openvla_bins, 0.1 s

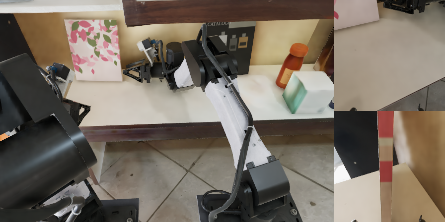R -141 -152 843, -100 -5 8, 9 -51 85, 52. L -239 -13 622, 34 -19 92, 92 26 -29, 52. Camera 550, -1 -69 -72

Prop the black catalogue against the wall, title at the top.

131 128 128 128 128 128 146 128 128 128 128 128 128 148
